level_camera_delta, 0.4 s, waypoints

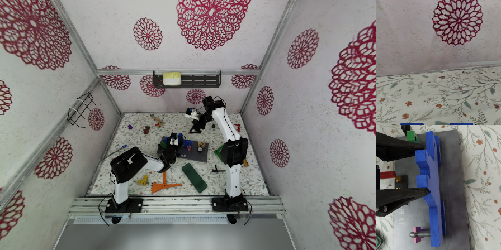R 32 652 522, -62 78 4, 23 13 96, 86. L -70 728 511, 17 2 99, 99 0 -17, 50. Camera 887, 0 77 64, 100 0 0

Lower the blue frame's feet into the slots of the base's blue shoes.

R500500500500500500500 L500500500501500500515
